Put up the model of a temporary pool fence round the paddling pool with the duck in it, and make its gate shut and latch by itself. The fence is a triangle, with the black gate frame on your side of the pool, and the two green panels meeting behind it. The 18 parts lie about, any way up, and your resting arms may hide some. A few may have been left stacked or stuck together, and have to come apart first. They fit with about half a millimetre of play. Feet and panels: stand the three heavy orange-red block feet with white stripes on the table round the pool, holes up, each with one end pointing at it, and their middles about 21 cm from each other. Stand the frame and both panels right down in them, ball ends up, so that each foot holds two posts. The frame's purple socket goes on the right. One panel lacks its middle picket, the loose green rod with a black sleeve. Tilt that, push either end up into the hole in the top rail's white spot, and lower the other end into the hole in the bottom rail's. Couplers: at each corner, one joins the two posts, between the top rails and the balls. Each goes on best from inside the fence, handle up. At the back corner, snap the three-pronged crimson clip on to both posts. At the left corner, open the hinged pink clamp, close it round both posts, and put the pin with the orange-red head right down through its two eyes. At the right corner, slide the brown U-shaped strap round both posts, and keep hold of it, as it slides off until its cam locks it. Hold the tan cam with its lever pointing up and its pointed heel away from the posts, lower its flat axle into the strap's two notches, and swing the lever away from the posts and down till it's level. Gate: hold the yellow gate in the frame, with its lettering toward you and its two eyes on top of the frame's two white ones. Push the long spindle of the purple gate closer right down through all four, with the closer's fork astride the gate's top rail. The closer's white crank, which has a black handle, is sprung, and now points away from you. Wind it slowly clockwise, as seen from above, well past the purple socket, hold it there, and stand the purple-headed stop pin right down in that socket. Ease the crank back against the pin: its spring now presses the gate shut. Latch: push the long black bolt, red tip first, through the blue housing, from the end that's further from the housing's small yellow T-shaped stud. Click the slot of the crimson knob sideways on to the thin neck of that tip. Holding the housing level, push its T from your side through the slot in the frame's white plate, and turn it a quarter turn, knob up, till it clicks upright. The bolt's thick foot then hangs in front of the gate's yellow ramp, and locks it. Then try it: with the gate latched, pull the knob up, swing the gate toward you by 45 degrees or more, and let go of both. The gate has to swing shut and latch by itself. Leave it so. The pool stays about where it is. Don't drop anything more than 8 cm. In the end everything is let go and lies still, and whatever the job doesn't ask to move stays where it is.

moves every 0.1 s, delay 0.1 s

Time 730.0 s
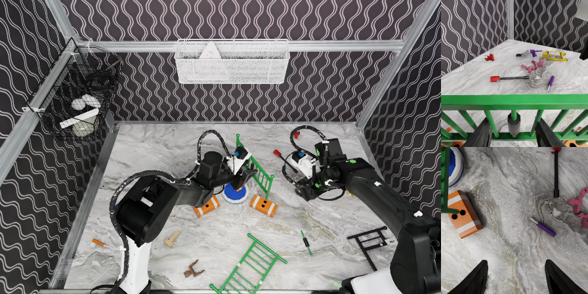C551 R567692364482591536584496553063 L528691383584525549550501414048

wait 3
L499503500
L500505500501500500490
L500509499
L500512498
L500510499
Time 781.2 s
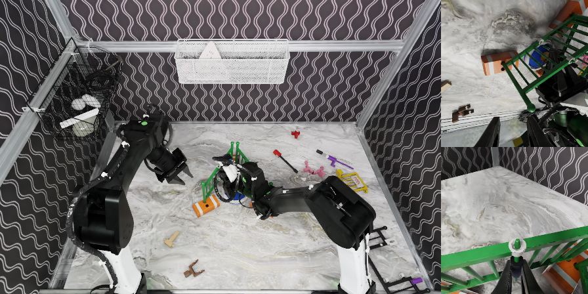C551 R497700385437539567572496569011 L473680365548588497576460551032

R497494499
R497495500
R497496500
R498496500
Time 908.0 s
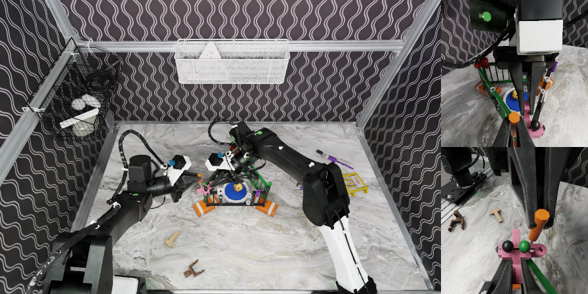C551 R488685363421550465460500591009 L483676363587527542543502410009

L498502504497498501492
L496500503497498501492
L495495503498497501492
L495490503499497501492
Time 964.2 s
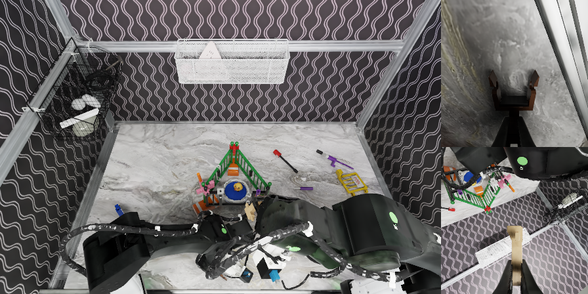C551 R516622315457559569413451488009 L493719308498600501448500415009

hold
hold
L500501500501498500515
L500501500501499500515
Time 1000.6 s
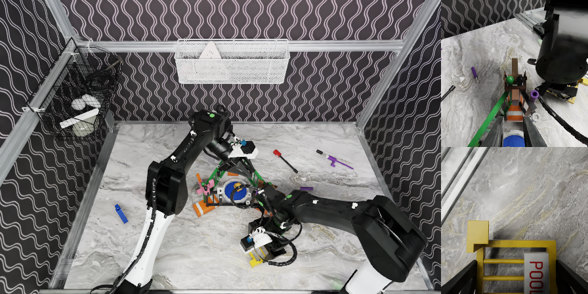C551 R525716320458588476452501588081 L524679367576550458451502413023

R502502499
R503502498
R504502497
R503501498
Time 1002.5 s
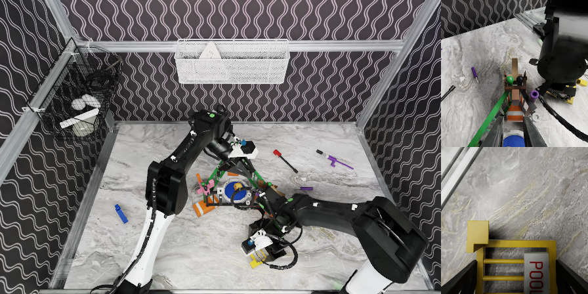C551 R526719320458588479451498587081 L524679367576550458451502413023

R501506501
R501505500
R501505500
R501505500
R501505500
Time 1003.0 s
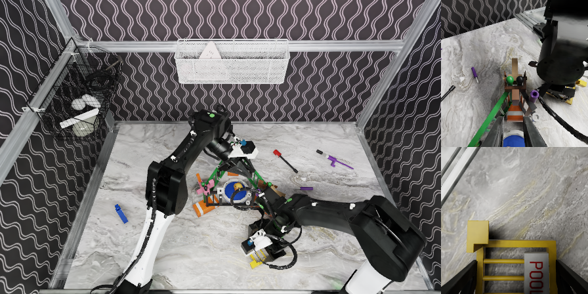C551 R526720320458588478451498587081 L524679367576550458451502413023

R501503501
hold
hold
R499500500500500500514
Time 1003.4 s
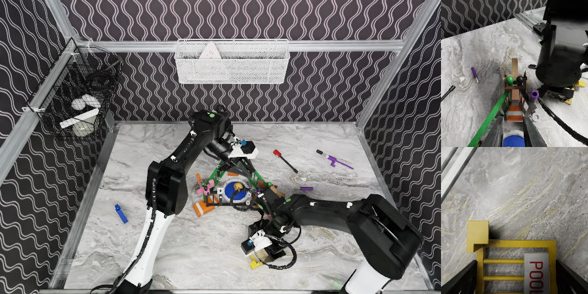C551 R526720320459588478451499587081 L524679367576550458451502413023

R499500500500500500512
R500500500500500500509
hold
hold
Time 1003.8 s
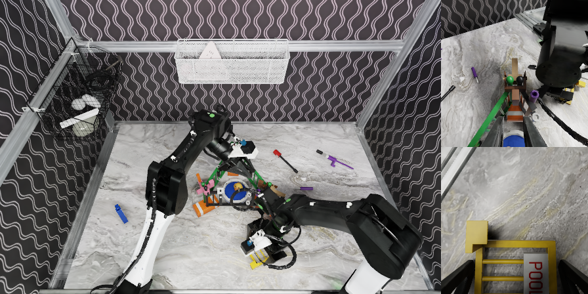C551 R525720320459588478451499587092 L524679367576550458451502413023

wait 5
R510492494496499498491 L500500499499499500520
R520484487493497495492 L500500499499499500520
R523473491493497496495 L500500499499500500511
R522465495495497497500 L500496501
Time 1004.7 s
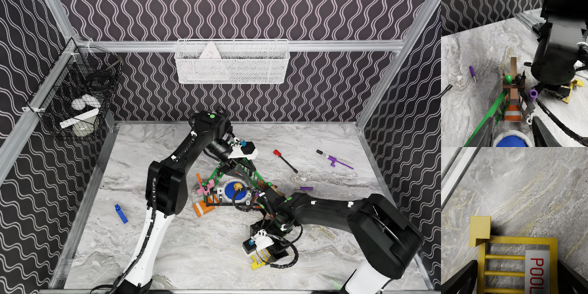C551 R529719319462589474451505587084 L523681366576550457451499413043

R518460500498497500500 L501496501
R517460500498497500500 L500498500
R519461499498497500500 L501503506500496503500
R519461499498497500500 L502506513499492507500
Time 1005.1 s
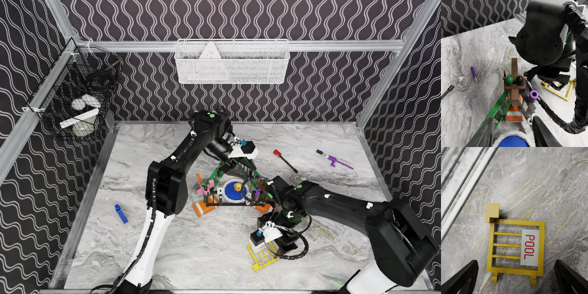C551 R534708322462589474451505587083 L524680366576550458452500412043

R523463502500496498500 L514494501497488512500
R526465506503495495500 L525479491498485515500
R534472503504493491500 L532467477497482519500
R542479499504492487500 L537456471499479520500
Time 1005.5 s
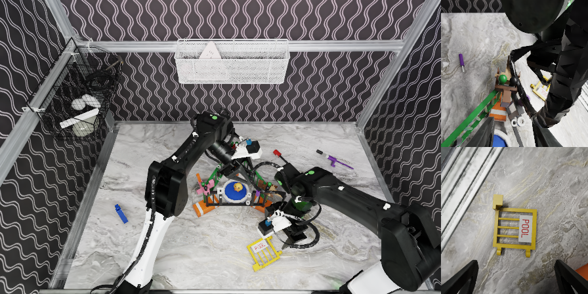C551 R540698326463590476451503587083 L526678359570556456465473410043

R547484493503491485500 L530467476495472522500
R549484491502491484500 L521484486490466525500
R548483491502490484500 L515502497487460527500
R548481491502490484500 L512510506487457527500
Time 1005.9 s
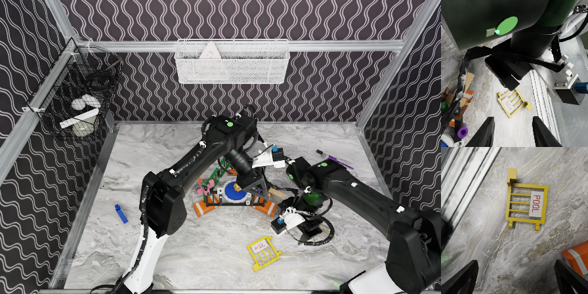C551 R552694326476594477447508585083 L532669341559568457498448415043

R548481491502490483500 L511510506489455527500
R549480490501491483500 L511506506492454525500
R557479493503491479500 L512502505495453523500
R564477495504492476500 L511502506496451522500
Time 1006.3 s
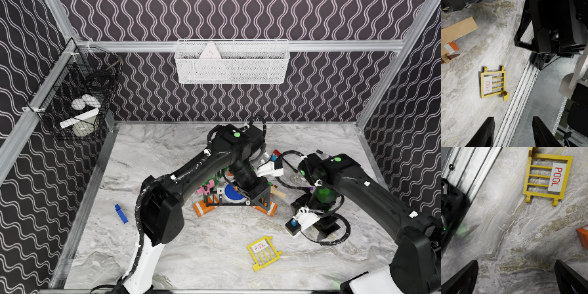C551 R563690326489597478444512582083 L530675335547578459546439435043

R577469502510499472500 L509503508498449521500
R587462508515505470500 L509505509499447520500
R596454505518513468500 L509505510502446518500
R599450499518517466500 L510504511504444516500
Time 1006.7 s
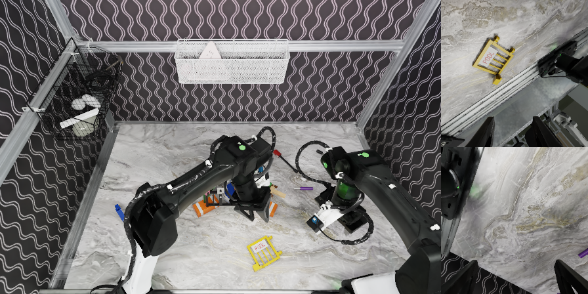C551 R584683329510599490453513587083 L527678327533587464586456474043

R596446485516521464500 L512505513506444513500
R593443475514523463500 L515507515507444511500
R585440461511526463500 L524518514508452507500
R580437452509529463500 L532529513508460505500
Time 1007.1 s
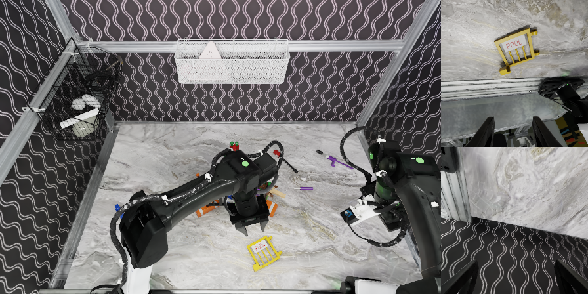C551 R612668327539592503483504598083 L523683321522593471596484521043

R565439450511532469500 L539549514509472503500
R552442452515535475500 L545565518509481501500
R538453496516526485500 L536569517508489502500
R530464537516517493500 L524564513508494502500
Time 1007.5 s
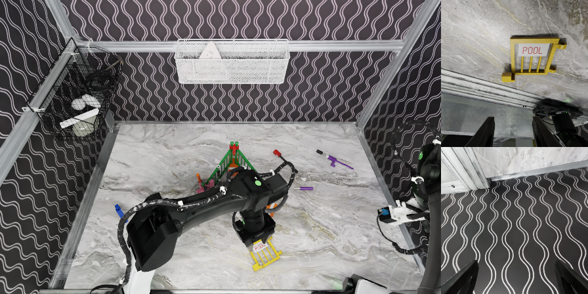C551 R633649313563578497522486597083 L526701316510595470589505545043

R519483574513508501500 L521537516510496496500
R511503590511504506500 L524517520512498491500
R498515592511502509500 L528508524514498489500
R490515588513502509500 L527507524513499489500
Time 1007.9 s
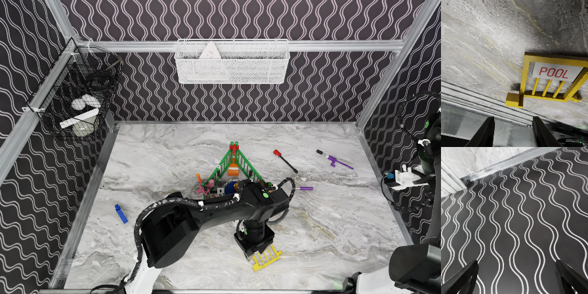C551 R639649340558581500527481594083 L524709314505595468588511547043

R483519586513503509500 L526507524513499490500
R479527585511503510500 L525507523513500490500
R472536582509503511500 L524507521512500490500
R469540579509503511500 L523506518510500491500
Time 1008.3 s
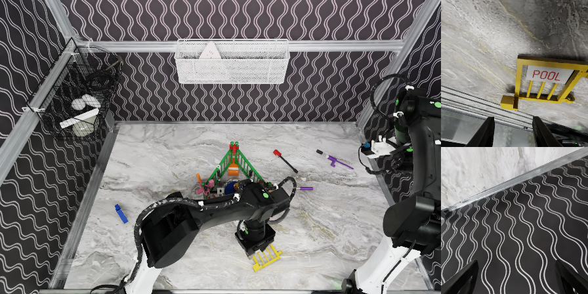C551 R633659369549587507530476592083 L526709316507596473588508548043

R463544573508504511500 L521504514507500491500
R460546570508504511500 L518502512505500492500
R456551565507504511500 L515501509504500493500
R453555562506504511500 L511500506503500495500
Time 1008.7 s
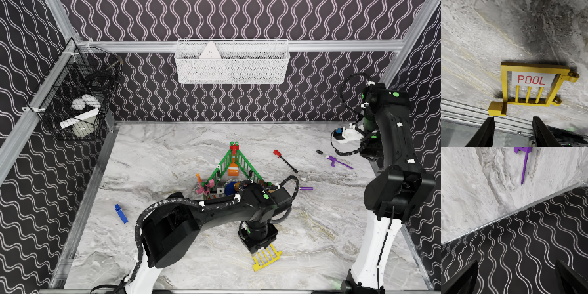C551 R621676392538592511535475591083 L529710319511597477588501548043

R452557561508502509500 L508500504502500496500
R453558563510501507500 L504500501
R466553537503501505500
R480547515498501503500
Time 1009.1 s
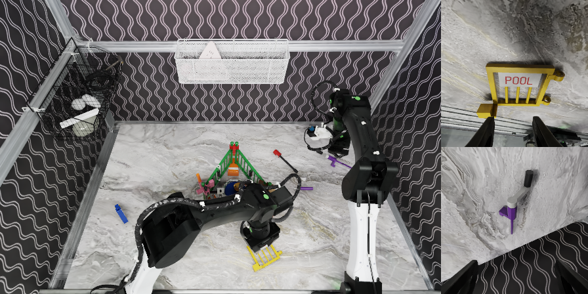C551 R608694407531594513537475590083 L531710320514597479588497548043

R493527500496502501500
R499511499
R501498504
R502498504
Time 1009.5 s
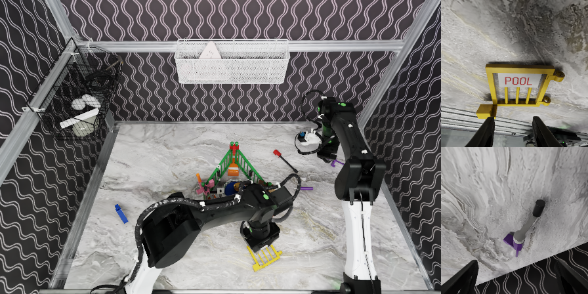C551 R604703409529595510538479590083 L531711320514597480588497548043

R502500502
R502501502
R502501502
hold
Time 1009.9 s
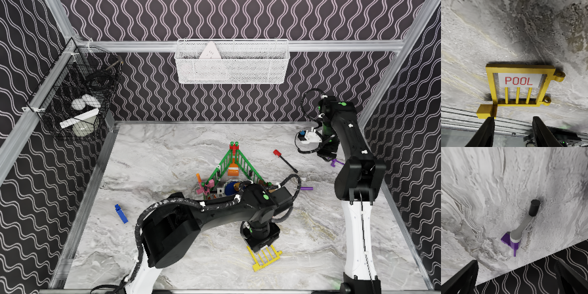C551 R604703410529595511538478590083 L531711320514597479588497548043

hold
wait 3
L502501498
L505503497500502500500
L507504496
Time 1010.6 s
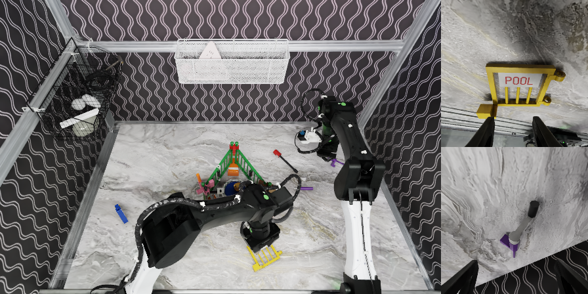C551 R604703410529595511538478590083 L531711319514597479588497548043

L506505498
L507506499500502500500
L508507499
L510508498500502500500
